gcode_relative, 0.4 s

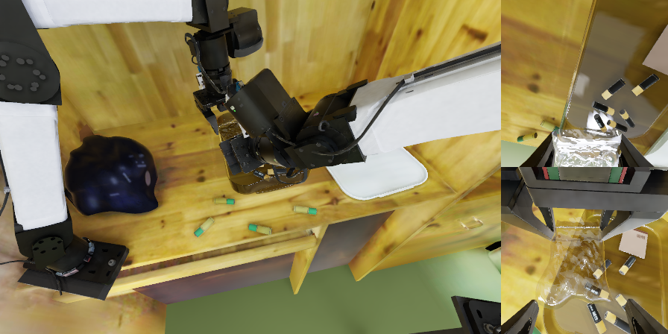R 253 84 125, 62 49 -61, 64 -77 3, 85. L 314 143 128, 0 0 -100, 63 -77 0, 57. Camera -77 -5 439, 64 17 -75, 17 -98 -7

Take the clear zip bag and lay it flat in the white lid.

T1 G91 G1 X6.7 Y5.4 Z-5.6 A0.1 B0.0 C-0.2 S85.0
T2 G91 G1 X-0.5 Y0.4 Z-0.8 A0.0 B0.0 C0.0 S43.9
